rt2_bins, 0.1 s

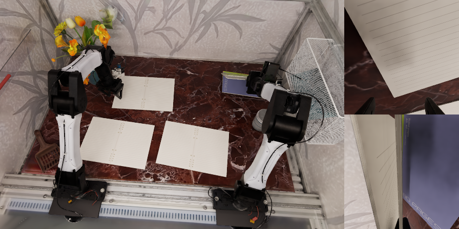R 539 -384 98, 78 5 -62, -62 2 -78, 2. L 429 252 51, -8 -13 -99, -27 -95 15, 58. Camera -162 -43 860, 53 2 -85, 6 -100 2

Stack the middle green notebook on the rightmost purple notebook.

0 128 128 128 128 129 128 255 128 128 128 128 128 128 97
